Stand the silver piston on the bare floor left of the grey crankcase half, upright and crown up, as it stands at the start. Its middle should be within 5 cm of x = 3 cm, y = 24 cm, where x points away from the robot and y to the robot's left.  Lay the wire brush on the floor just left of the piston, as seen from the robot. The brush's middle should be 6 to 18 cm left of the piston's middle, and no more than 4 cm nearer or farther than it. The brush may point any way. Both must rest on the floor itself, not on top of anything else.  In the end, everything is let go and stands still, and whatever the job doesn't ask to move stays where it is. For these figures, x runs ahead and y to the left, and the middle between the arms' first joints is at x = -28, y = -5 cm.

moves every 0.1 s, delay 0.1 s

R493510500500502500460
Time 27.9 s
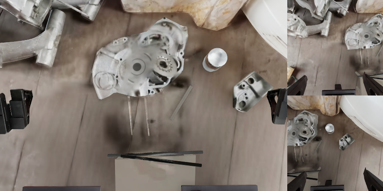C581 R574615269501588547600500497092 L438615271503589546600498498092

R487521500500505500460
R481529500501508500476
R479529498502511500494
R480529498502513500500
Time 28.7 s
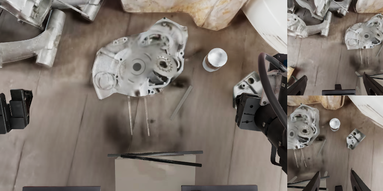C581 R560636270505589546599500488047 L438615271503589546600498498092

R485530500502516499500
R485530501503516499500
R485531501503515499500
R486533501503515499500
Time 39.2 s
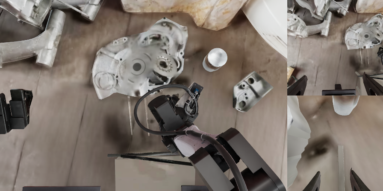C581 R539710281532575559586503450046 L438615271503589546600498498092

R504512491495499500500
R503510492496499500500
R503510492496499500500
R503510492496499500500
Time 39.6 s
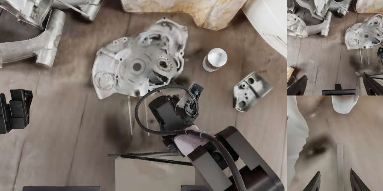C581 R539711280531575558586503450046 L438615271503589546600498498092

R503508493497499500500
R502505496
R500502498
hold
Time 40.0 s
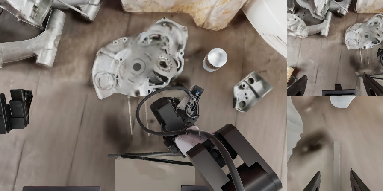C581 R540713278531577556587501450046 L438615271503589546600498498092

hold
hold
R501503500499500499500
R501506500
R501506500
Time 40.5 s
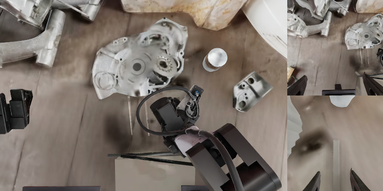C581 R541714278531577555587500450046 L438615271503589546600498498092

R500502502
R499499503
R499499503
R499499503
R499499503
R499499503
R499498503
R499498503
R499498503
R499499502
R498498503
R498499502
R499499502
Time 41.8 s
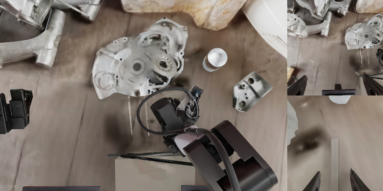C581 R541715278532577555587500450046 L438615271503589546600498498092

hold
hold
R500499501500501499460
R500499501500501499460
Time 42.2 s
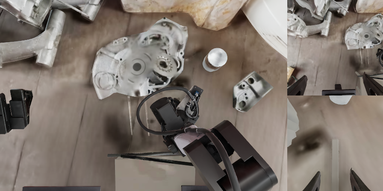C581 R541715278532577555587500450034 L438615271503589546600498498092

R500499500500501499478
R502501497500500499490
R501500498500500499490
R502501498500500499490
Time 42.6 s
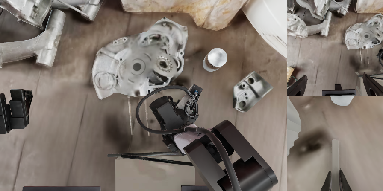C581 R540715279532577555587500450011 L438615271503589546600498498092

R501492498
R500483497
R495459498
R488437503504501502490
R478423509507501505490
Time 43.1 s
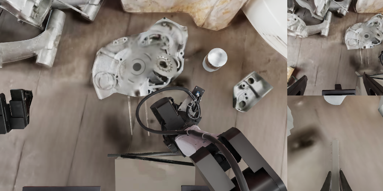C581 R543710275536579549586492450011 L438615271503589546600498498092

R473421512509501506490
R479446511508501506490
R486470509508501505490
R493488505504501503490
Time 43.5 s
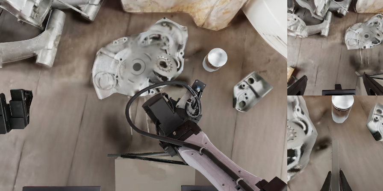C581 R537690276534578553587496450011 L438615271503589546600498498092

R496493502503500502490
R496492503503500502490
R495492503503500502490
R495493503503500502490
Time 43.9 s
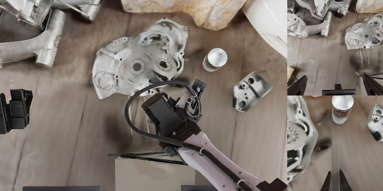C581 R537689276534578553586497450011 L438615271503589546600498498092

R496494503
R498495503
R498497502
R499498502
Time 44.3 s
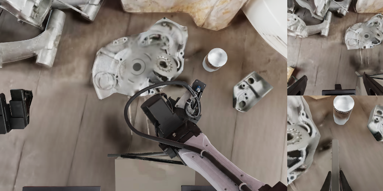C581 R536688277533577555586499450011 L438615271503589546600498498092

hold
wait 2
R488492502500495500490
R476485503500491500490
R465480504499487500490
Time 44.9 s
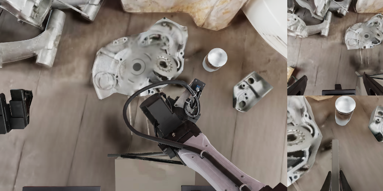C581 R534686277532577556587500451011 L438615271503589546600498498092

R462480504499484500490
R461483503498483499490
R460487501497482499490
R458491501497481499490
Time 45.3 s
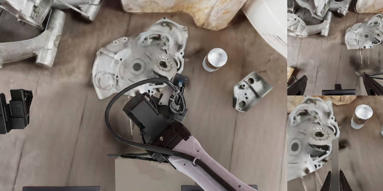C581 R521678280522575562593502464011 L438615271503589546600498498092

R461496500496482498490
R460503500495481497490
R458510500494480496490
R461515499494481496490
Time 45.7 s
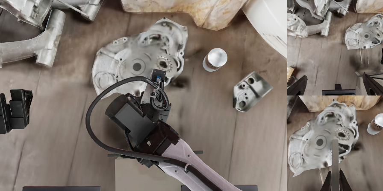C581 R508672281511574566598503481011 L438615271503589546600498498092

R459515500495480497490
R456513501495480497490
R458513500495480497490
R457515499496480497490
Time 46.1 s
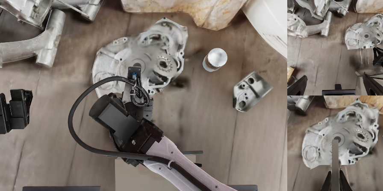C581 R495673283500575567600502498011 L438615271503589546600498498092

R456516497496480497490
R456517496496480496490
R455518495495480496490
R454518495496479497490
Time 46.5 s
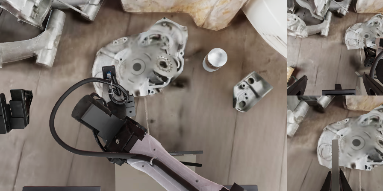C581 R481673283489575566599501515011 L438615271503589546600498498092

R455518495496480497490
R455519493496479497490
R453519493496479497490
R454520492496479497490
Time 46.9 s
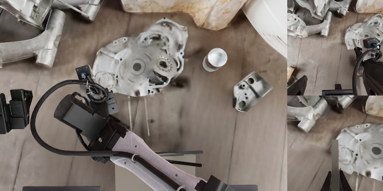C581 R467674283478575563595501532011 L438615271503589546600498498092

R453520492496479497490
R453521491496479497490
R453521491496479497490
R454523489496479497490
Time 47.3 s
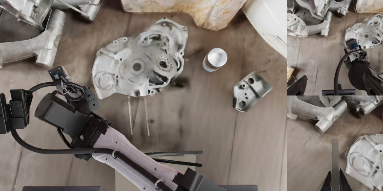C581 R453675282468574559588501548011 L438615271503589546600498498092

R454525489496478496490
R455527488496478495490
R455529488496478495490
R456531488496479496490
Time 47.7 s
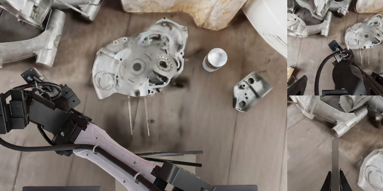C581 R438676282458574553578500562011 L438615271503589546600498498092

R455532488496479496490
R469530488496483496490
R470533487496484497490
R468536488496484497490
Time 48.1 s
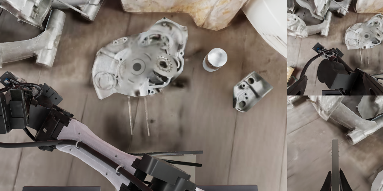C581 R425679281452575546568499573011 L438615271503589546600498498092

R461541488496483497490
R473540487495486496490
R480548486495488496490
R483552488496491497490
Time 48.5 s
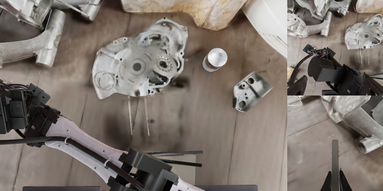C581 R415685280448575540560499580011 L438615271503589546600498498092

R482558490496492497490
R488553489496494497490
R493552488496494497490
R495546490496495497490
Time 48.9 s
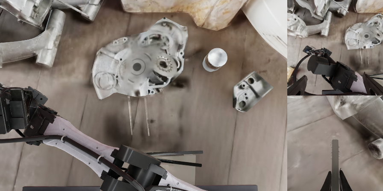C581 R410696279447576538557498582011 L438615271503589546600498498092

R495543492497495498490
R497543491497496498490
R498542490496496498490
R498539490496495498490
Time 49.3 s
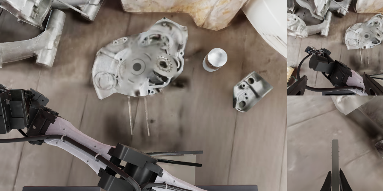C581 R409702279447575538557498582011 L438615271503589546600498498092

R498535491496496498490
R499532491496496498490
R500531491496496498490
R500532491496496498490
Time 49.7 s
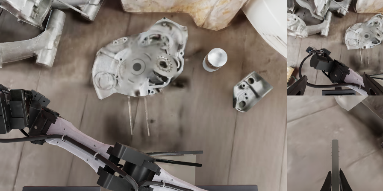C581 R408706279447576538557498582011 L438615271503589546600498498092

R501533491496496498490
R501532490496496498490
R501529490496496498490
R502528490496496498490
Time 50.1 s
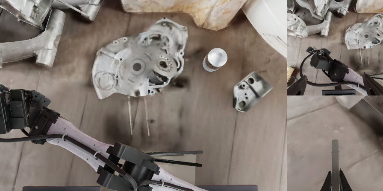C581 R408708279447575538557498582011 L438615271503589546600498498092

R502527490496496498490
R502528490496496497490
R503529489496496497490
R503525490496496497490
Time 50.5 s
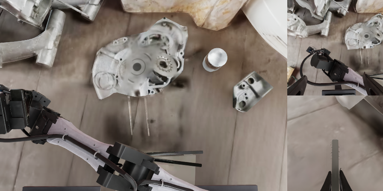C581 R407710279446576538556499583011 L438615271503589546600498498092

R502516493497497498490
R501507496
R501503498
R501501500
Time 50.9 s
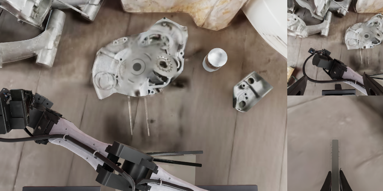C581 R408714277447577534554500584011 L438615271503589546600498498092

hold
hold
hold
hold
hold
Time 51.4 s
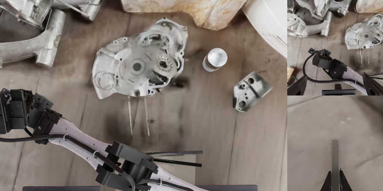C581 R408715277447578534553500584011 L438615271503589546600498498092

hold
hold
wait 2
R500498501501500501540
R500497501501500501540
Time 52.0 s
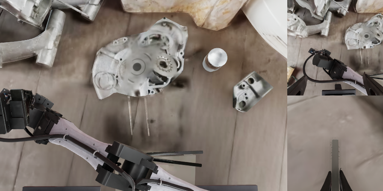C581 R408715277447578533553500584018 L438615271503589546600498498092

R500496500500500500540
R502495500500500499540
R502483500500500500534
R502470501500501501514
